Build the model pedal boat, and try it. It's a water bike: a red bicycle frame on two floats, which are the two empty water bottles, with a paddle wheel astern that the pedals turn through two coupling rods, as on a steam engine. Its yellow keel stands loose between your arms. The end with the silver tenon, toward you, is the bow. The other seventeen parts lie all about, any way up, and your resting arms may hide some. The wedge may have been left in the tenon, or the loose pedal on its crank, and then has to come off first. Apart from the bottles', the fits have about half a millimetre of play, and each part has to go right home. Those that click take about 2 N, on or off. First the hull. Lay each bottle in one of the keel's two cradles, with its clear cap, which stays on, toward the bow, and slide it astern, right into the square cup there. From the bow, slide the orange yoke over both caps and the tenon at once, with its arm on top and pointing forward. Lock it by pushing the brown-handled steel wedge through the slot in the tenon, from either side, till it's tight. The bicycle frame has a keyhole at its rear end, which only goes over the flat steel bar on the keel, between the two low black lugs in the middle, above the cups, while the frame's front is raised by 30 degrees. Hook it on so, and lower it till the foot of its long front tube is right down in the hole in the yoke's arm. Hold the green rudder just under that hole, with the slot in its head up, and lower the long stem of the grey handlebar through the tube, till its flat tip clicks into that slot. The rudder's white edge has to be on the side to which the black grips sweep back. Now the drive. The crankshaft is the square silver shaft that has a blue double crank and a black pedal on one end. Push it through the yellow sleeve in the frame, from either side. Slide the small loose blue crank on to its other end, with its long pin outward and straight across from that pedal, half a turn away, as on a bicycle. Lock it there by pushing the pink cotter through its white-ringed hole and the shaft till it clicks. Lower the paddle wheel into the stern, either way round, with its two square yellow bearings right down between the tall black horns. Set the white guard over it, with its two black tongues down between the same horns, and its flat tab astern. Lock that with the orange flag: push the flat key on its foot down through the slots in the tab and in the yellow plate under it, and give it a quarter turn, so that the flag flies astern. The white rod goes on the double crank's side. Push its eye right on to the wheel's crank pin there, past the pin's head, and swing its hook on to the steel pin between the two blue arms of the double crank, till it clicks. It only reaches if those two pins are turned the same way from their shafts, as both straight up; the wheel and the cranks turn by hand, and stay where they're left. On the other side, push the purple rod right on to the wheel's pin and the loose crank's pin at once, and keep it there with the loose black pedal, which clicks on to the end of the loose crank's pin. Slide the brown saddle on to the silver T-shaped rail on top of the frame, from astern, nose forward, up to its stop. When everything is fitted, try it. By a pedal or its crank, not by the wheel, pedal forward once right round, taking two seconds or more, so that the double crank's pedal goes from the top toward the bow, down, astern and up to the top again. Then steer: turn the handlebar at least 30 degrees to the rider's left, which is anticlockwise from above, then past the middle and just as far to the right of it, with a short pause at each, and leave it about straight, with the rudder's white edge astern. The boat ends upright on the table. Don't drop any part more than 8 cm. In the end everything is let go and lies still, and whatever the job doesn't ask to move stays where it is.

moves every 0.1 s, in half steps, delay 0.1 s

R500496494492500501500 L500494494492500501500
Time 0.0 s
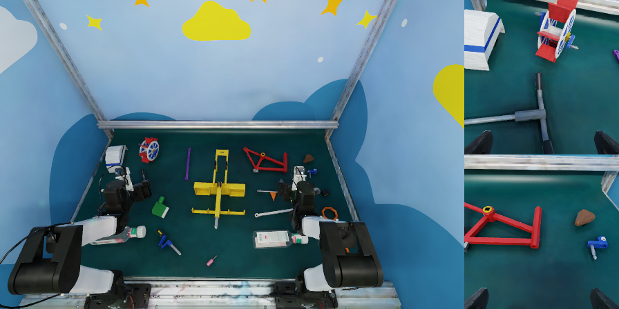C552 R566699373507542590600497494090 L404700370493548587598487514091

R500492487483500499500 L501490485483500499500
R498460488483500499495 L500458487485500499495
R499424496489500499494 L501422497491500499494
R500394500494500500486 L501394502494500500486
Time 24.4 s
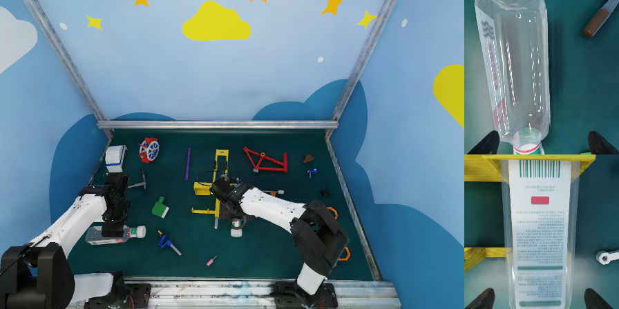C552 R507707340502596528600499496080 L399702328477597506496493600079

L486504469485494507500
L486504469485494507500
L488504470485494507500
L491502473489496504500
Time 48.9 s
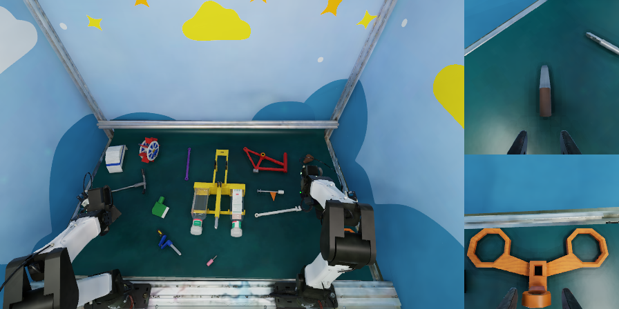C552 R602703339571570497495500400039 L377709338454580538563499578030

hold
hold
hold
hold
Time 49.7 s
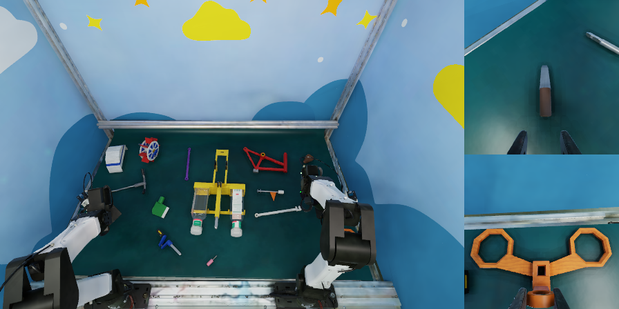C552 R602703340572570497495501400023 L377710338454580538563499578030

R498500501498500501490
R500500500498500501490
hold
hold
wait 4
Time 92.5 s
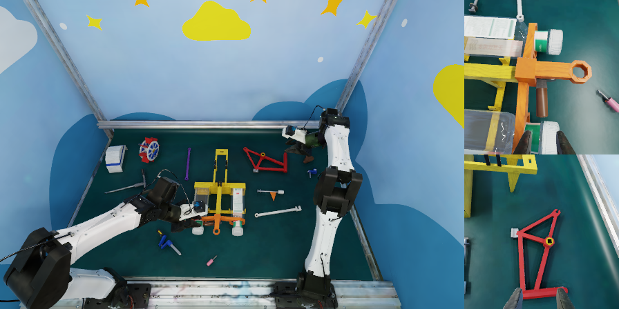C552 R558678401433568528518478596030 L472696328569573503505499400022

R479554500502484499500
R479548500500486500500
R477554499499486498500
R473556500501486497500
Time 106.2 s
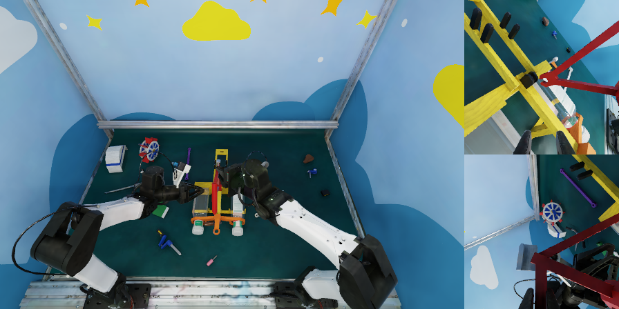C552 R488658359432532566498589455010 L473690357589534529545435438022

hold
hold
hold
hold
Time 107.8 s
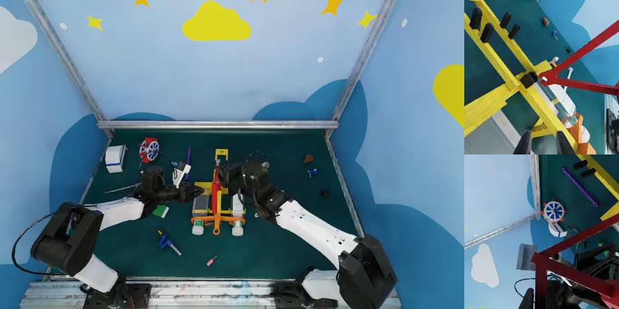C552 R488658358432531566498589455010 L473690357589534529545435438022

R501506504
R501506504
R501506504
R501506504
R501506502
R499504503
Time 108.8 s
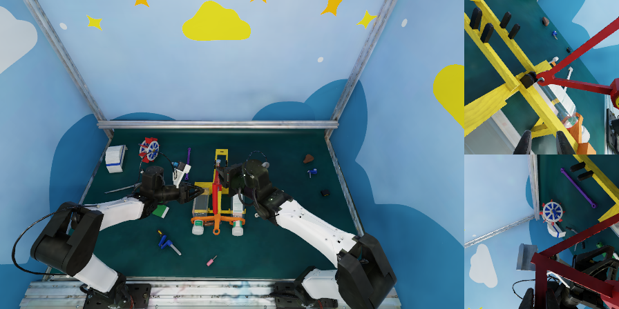C552 R488659359431532565499589455010 L473690357589534529545435438022

hold
R499498498
R497498497
R497498497
R497498497
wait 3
R497496499
R496496499
R496496499
R496496499
R498496501
hold
R498496501
hold
R499496503
R501496502
R501496502
R501496502
R501496502
R501496502
R501496502
R501496504
R504496507
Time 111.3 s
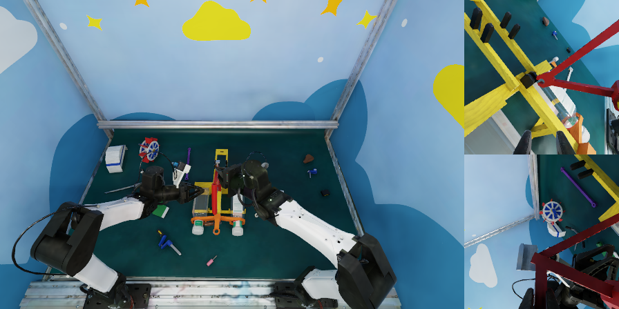C552 R488659359431532566499589455010 L473690357589534529545435438022

R504498505
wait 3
R500502500
R498502501501498502491
R498506501
R498506501
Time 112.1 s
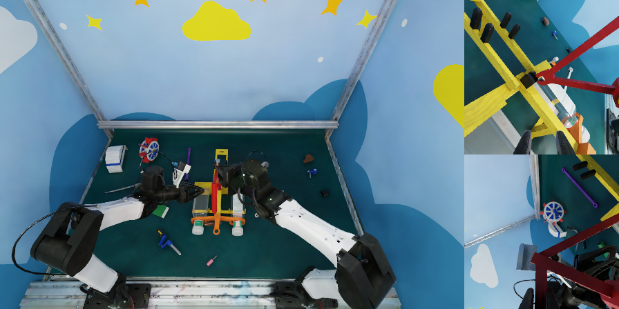C552 R488659359432531566498590456010 L473690357589534529545435438022

R498508501
R500512500
R501514502
R503518501
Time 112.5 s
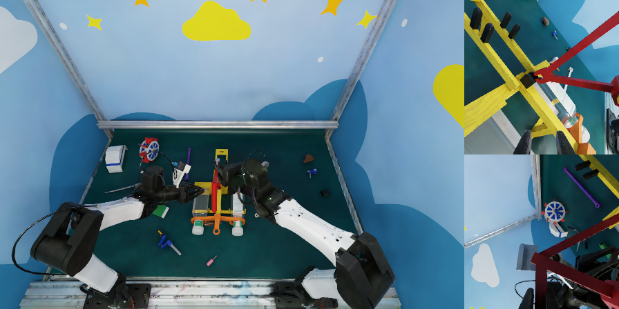C552 R487659360431530566497590456010 L473690357589534529545435438022

R503522501
R504524501499500496491
R504526499
R503524495
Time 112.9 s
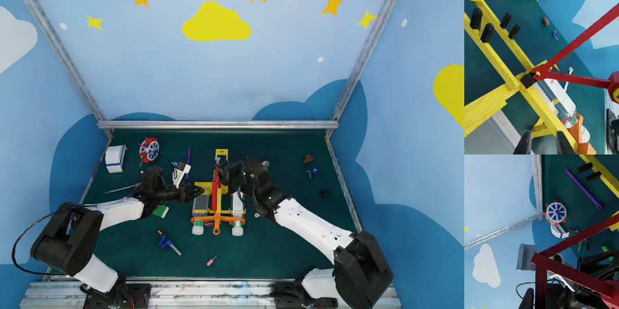C552 R488659361431530566497590457010 L473690357589534529545435438022

R503522495
R503522495
R503522495
R503522495
R503522495
R503520495
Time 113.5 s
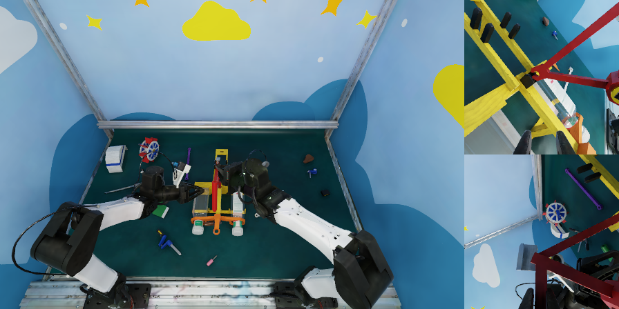C552 R488659361431529566497590457010 L473690357589534529545435438022

R503520495
R503520495495500497491
R503520495493500498491
R503518495492500496491
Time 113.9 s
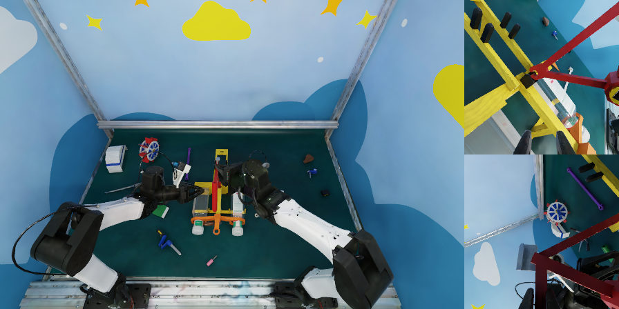C552 R487659361431528567497591459010 L473690357589534529545435438022

R503518495492500496491
R503518495492500496491
R503518495492500496491
R503518495492500496491
R503518495492500496491
R503518495492502496491
R503518495492500496491
R503516497492500496491
R504516499494500496491
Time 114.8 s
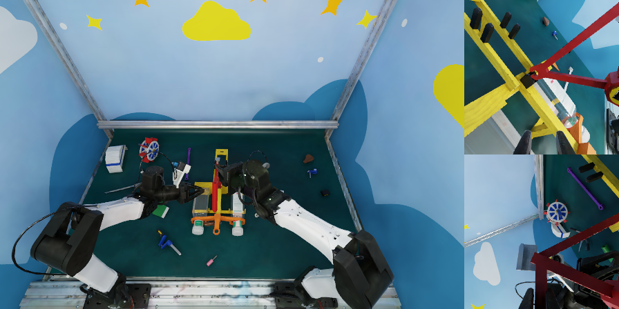C552 R488659361431528567497591459010 L473690357589534529545435438022

R501514497
R501514497
R501514497
R501514497
R501512497
R501512497
R502512499
R500512500
R500512500
R500512500
R500512500
R500512500
R501506497
R502500493
R499492492500500500491
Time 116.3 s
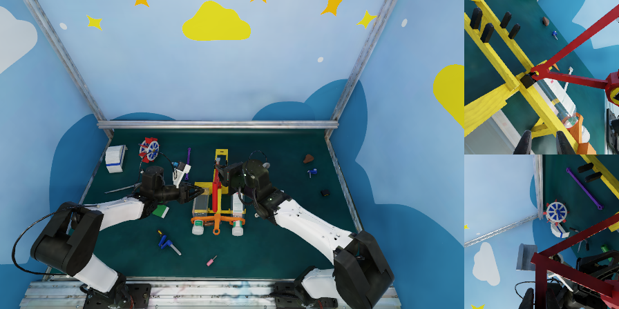C552 R488659361431529566497591458010 L473690357589534529545435438022

R499484492
R500484494
R499464504513502506491
R497448511518504511491
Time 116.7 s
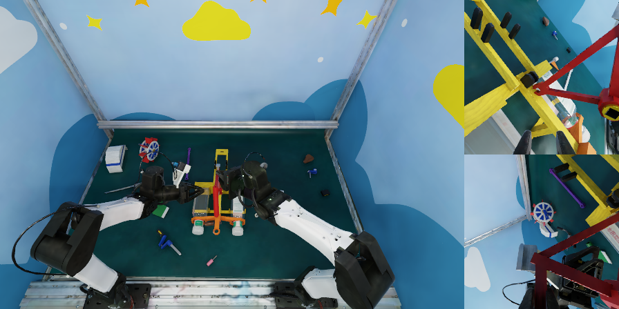C552 R488664358431537563502587451010 L473690357589534529545435438022

R497448511518504511491
R497448511518504511491
R500448513518504511491
R500448513518504511491
R500450513518504511491
R499452511518504511491
R497452511518502511491
R497452509516502511491
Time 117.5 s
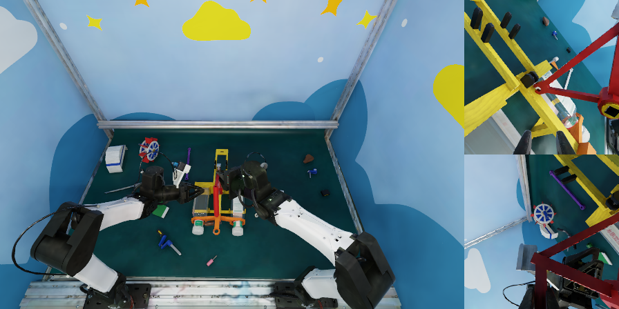C552 R489664358432537564502587451010 L473690357589534529545435438022

R494454508516500511491
R494454508516500511491
R492454509516500511491
R492454509516498510491
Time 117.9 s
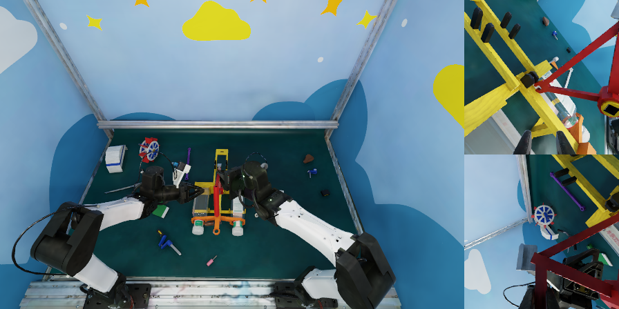C552 R489664358433537564501587451010 L473690357589534529545435438022

R492456509516498510491
R492456509514498510491
R492456507514498510491
R492458507514498510491
R492460507513498508491
R494466506511500507491
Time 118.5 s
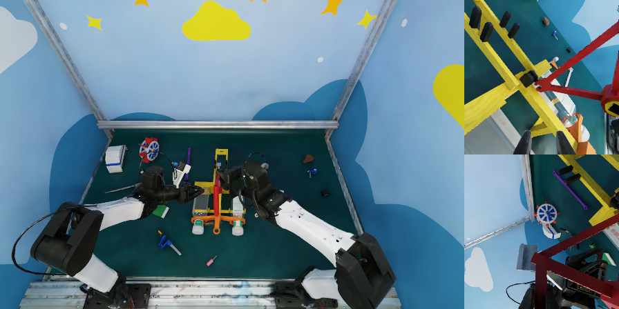C552 R488662359432534565500589454010 L473690357589534529545435438022

R497480503506500504491
R499506498
R501524496490498495491
R501528496489498493491
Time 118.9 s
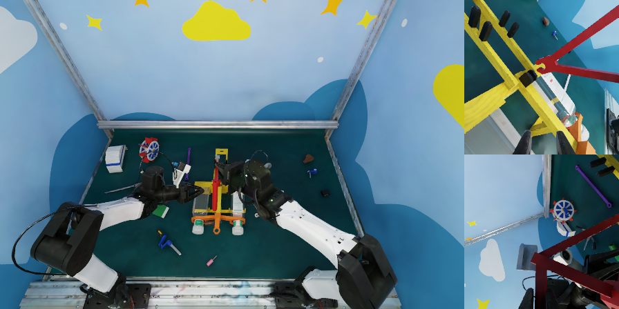C552 R488655360431524568495592462010 L473690357589534529545435438022

R500526494489498493491
R498526494490498495491
R499522496492498496491
R499516498495498497491
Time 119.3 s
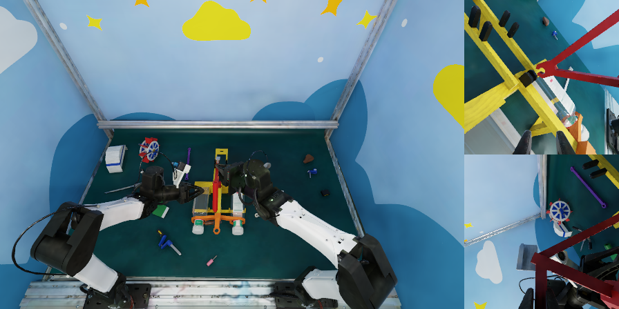C552 R488657360431527567497591459010 L473690357589534529545435438022

R497512499
R497508499
R498506501
R498506501
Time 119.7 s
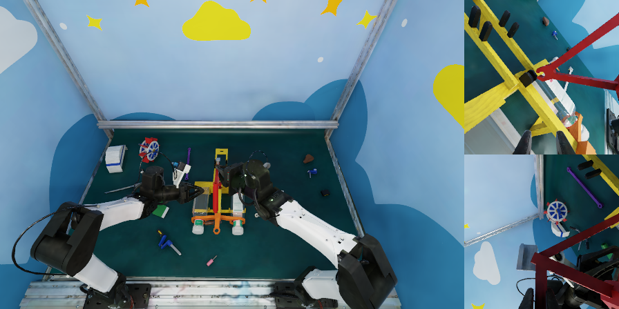C552 R488658359431529567497591458010 L473690357589534529545435438022

R498504501
hold
hold
hold
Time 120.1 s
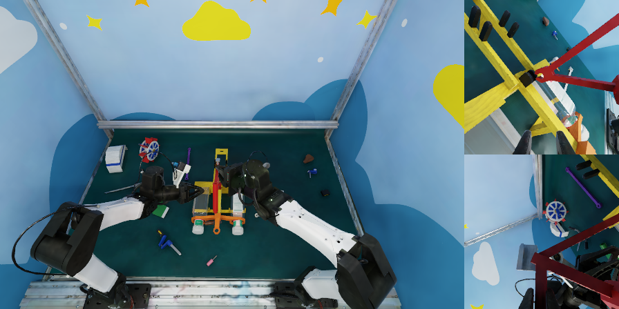C552 R488658359431529566498591458010 L473690357589534529545435438022

R500504500497502499491
R500506500494502496491
R500506500494502496491
hold
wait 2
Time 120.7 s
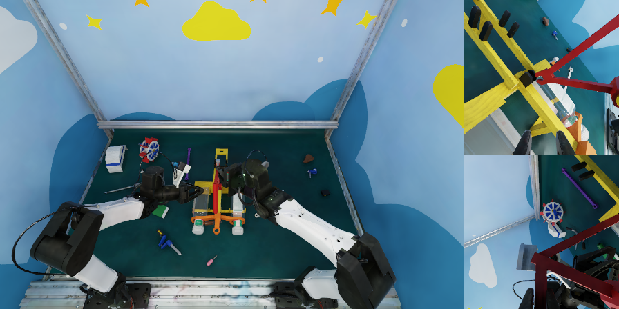C552 R488659359432532566499590456010 L473690357589534529545435438022

hold
R501496502
hold
hold
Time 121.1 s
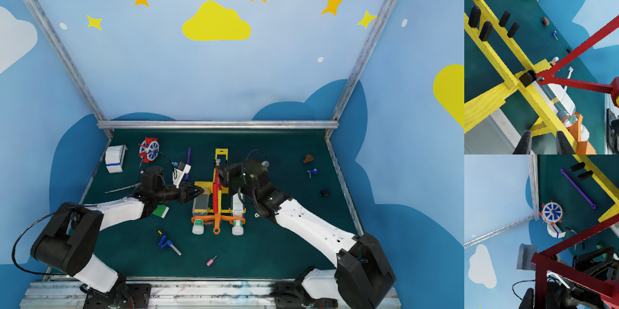C552 R488659359432532566499589455010 L473690357589534529545435438022

hold
hold
hold
R497500499
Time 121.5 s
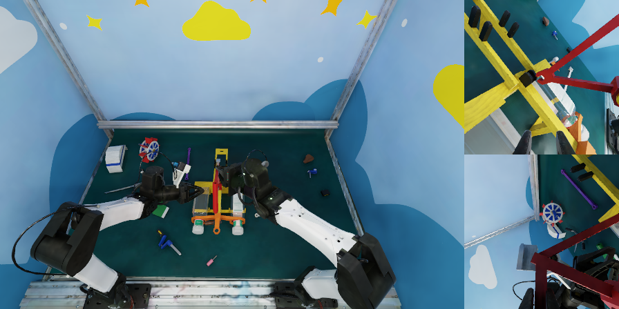C552 R488659359432532566499589455010 L473690357589534529545435438022

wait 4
R501498502
R501498504503500501491
R502502506
R502504506
R502506506
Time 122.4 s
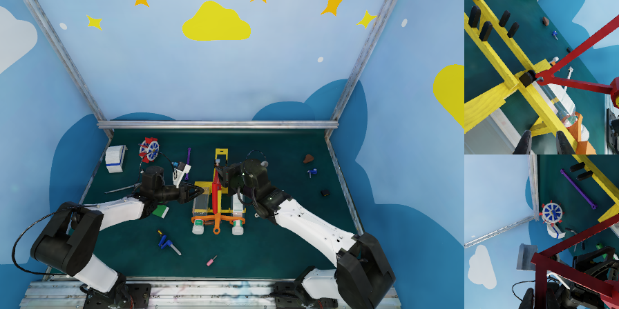C552 R488660359432533566499589455010 L473690357589534529545435438022

R500506506
R502506506
R502510506
R504512505
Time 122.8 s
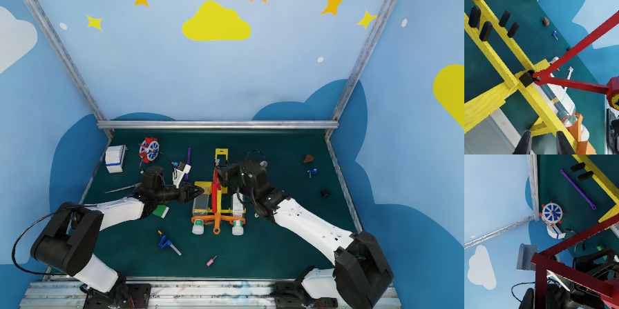C552 R487660360432532566499589455010 L473690357589534529545435438022

R506514506500500500491
R508514506
R508516506
R506516504
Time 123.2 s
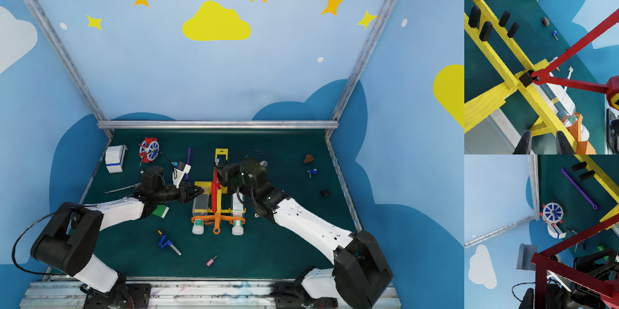C552 R487660360432532566499590456010 L473690357589534529545435438022

R506516504
R506516504
R508516504
R508516504
R508516504
R505514503
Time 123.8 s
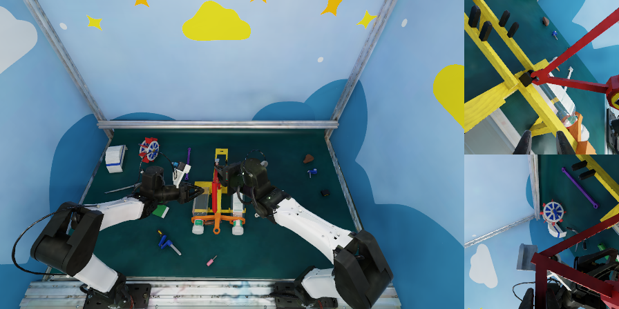C552 R487660360431531565498590456010 L473690357589534529545435438022

R505514503
R505514503
R505514503
R505514503
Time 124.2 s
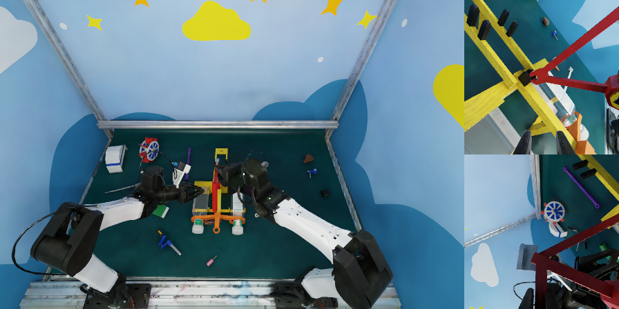C552 R487660361431530565498590456010 L473690357589534529545435438022

R505514503
R505514503
R505514503
R505514503
R505514503
R504512501
R503508497
R500502494497500497491
R499496492497500499491
R497488490500500500491
R497488490
R499488490
R499488492
R499488490
R499488492
R497488490
R499488492
R499488492
R500488494
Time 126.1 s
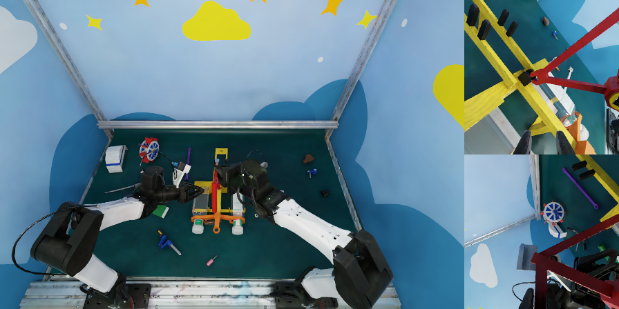C552 R487660360431531566498590456010 L473690357589534529545435438022

R498488494
R494484496501496504491
R494484496502496506491
R495482497502496506491
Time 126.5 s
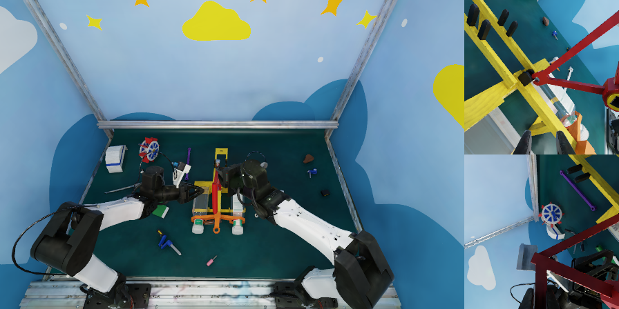C552 R488661360432532566499590456010 L473690357589534529545435438022

R495480497502496506491
R495480497504498505491
R496480499504498505491
R494480500504498505491
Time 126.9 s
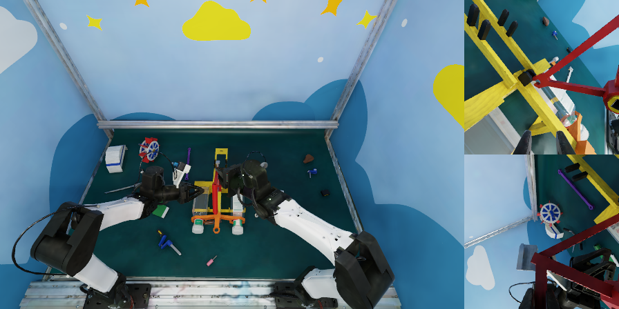C552 R488661359432533565500589455010 L473690357589534529545435438022

R494482502504498505491
R494484502504498505491
R496488501
R496492501
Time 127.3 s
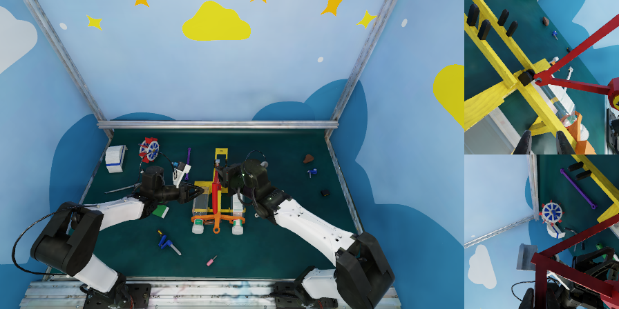C552 R488660359432532566499589455010 L473690357589534529545435438022

R496492501
R498492501
R498494501
hold
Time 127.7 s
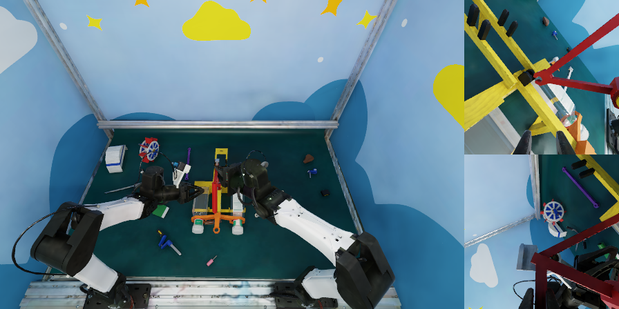C552 R487659360431531566498590456010 L473690357589534529545435438022

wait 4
R503502501499502498491
R504504501499502496491
R503504501
R503504501
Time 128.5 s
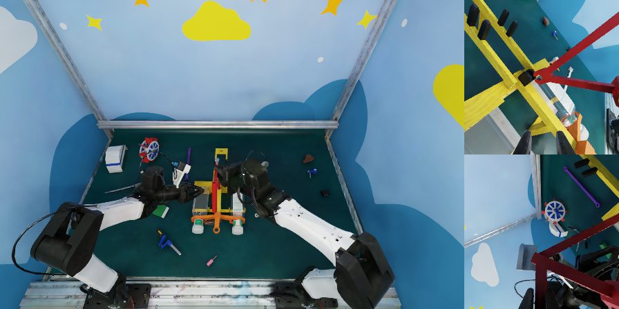C552 R487658360431530566498590456010 L473690357589534529545435438022

R504506499
R504510499496502495491
R504510499496502495491
R504510499
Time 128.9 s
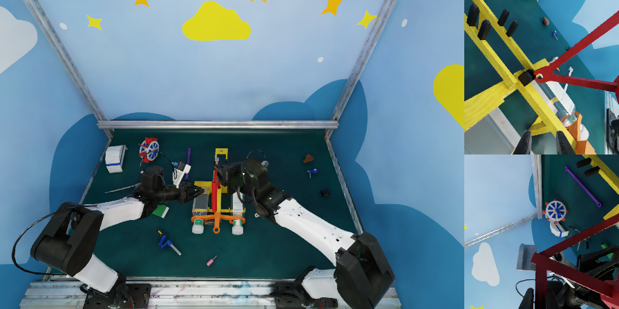C552 R487658360431530566498590456010 L473690357589534529545435438022

R504508501
R504506501
hold
hold
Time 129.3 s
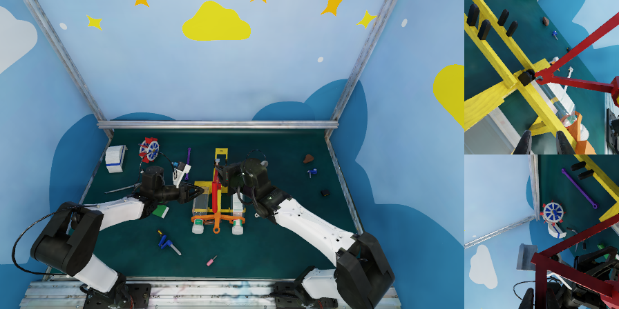C552 R488659360432532566499589455010 L473690357589534529545435438022

hold
hold
hold
R498500501
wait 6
R497500499
hold
hold
hold
hold
R499500503
R502498506503500501491
R502502508
R502506508
R502508508
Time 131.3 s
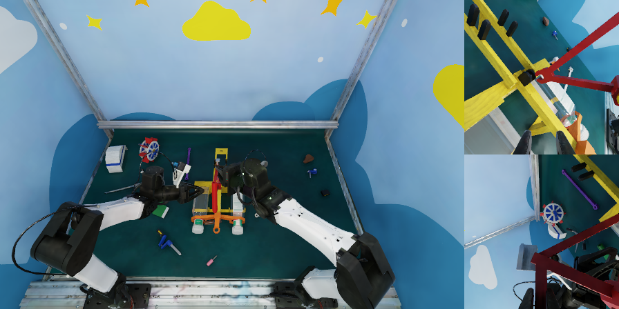C552 R488659360432532566499590456010 L473690357589534529545435438022

R501512508
R501518508
R501522508
R501528510
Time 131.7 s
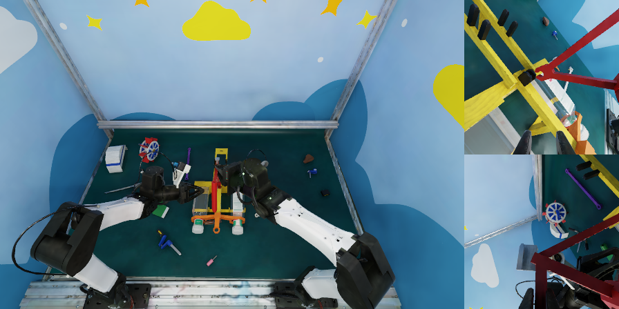C552 R487658360432530567498590457010 L473690357589534529545435438022

R503534510495498497491
R504534507495498497491
R504530505495498497491
R501528502
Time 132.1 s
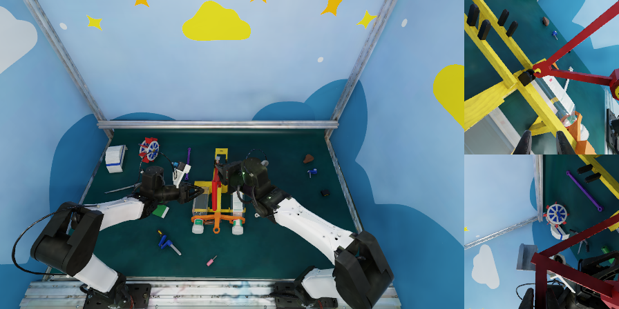C552 R488658361432530567498591458010 L473690357589534529545435438022

R501528502
R501528502
R503526501
R502522499
R501520497
